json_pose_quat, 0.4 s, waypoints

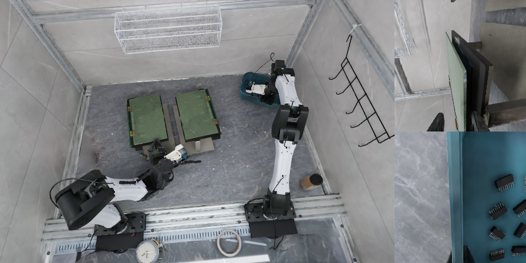R 530 -383 55, 21 12 -97, 89 -43 14, 3. L 294 138 139, 97 14 -18, -18 -1 -98, 27. Camera -112 -12 973, 47 -2 -88, -8 -100 -1
{"right": {"position": [0.530, -0.383, 0.055], "rotation": [0.006, 0.837, 0.534, 0.120], "gripper": 0.003}, "left": {"position": [0.294, 0.138, 0.139], "rotation": [0.487, -0.575, 0.509, -0.416], "gripper": 0.027}}

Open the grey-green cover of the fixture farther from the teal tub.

{"right": {"position": [0.524, -0.381, 0.054], "rotation": [-0.008, 0.839, 0.532, 0.114], "gripper": 0.000}, "left": {"position": [0.293, 0.140, 0.138], "rotation": [0.487, -0.576, 0.508, -0.415], "gripper": 0.026}}
